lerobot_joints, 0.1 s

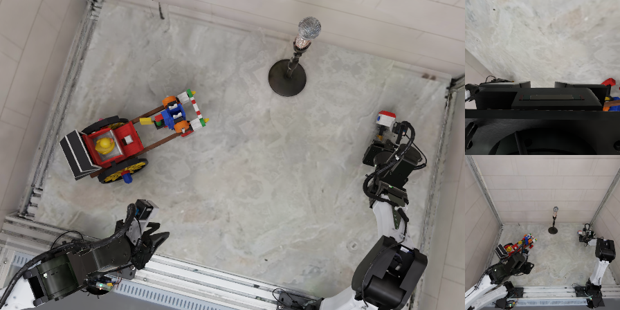R joints -12 122 70 8 -7 -6, 525 -395 27, 72 -2 -69, 4 100 1, 34. L joints -51 40 50 -56 0 -36, 137 134 231, 43 -55 -72, 38 83 -41, 30. Camera 236 -15 1139, 13 3 -99, 24 -97 0
{"right_j1.pos": -12.3, "right_j2.pos": 121.6, "right_j3.pos": 69.6, "right_j4.pos": 8.0, "right_j5.pos": -7.2, "right_j6.pos": -6.3, "right_grip.pos": 38, "left_j1.pos": -51.1, "left_j2.pos": 40.2, "left_j3.pos": 50.4, "left_j4.pos": -55.9, "left_j5.pos": 0.0, "left_j6.pos": -36.0, "left_grip.pos": 33}

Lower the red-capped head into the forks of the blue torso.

{"right_j1.pos": -12.1, "right_j2.pos": 124.2, "right_j3.pos": 71.6, "right_j4.pos": 8.9, "right_j5.pos": -6.8, "right_j6.pos": -6.3, "right_grip.pos": 39, "left_j1.pos": -51.1, "left_j2.pos": 40.2, "left_j3.pos": 50.4, "left_j4.pos": -55.9, "left_j5.pos": 0.0, "left_j6.pos": -36.0, "left_grip.pos": 33}
